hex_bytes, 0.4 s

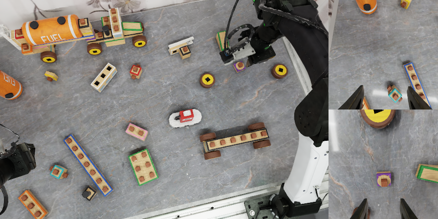R 264 679 360, -6 100 2, -36 -4 93, 47. L -373 604 53, -16 87 47, 95 0 32, 65. Camera 759, 0 96 27, 100 0 0

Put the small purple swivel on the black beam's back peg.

7F082287A8097EF7ED7D58008008008008008004BE
